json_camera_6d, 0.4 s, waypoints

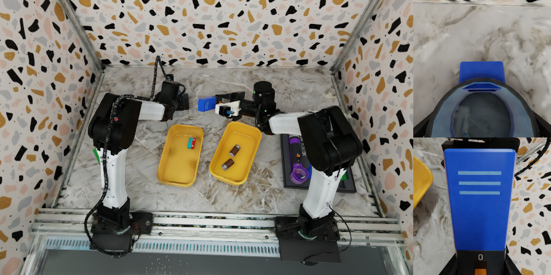R 44 -132 878, -86 -24 45, 8 -93 -36, 44. L -143 -168 1040, 1 -34 94, 100 -4 -2, 93. Camera 842, -2 -50 -87
{"right": {"position": [0.044, -0.132, 0.878], "rotation": [-0.508, 0.274, -0.817, 0.076, -0.930, -0.359], "gripper": 0.044}, "left": {"position": [-0.143, -0.168, 1.040], "rotation": [-0.045, -0.941, -0.336, 0.999, -0.039, -0.023], "gripper": 0.093}}

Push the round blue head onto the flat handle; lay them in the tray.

{"right": {"position": [0.047, -0.134, 0.873], "rotation": [-0.486, 0.105, -0.868, 0.151, -0.968, -0.201], "gripper": 0.031}, "left": {"position": [-0.143, -0.167, 1.041], "rotation": [-0.034, -0.939, -0.343, 0.999, -0.030, -0.017], "gripper": 0.062}}
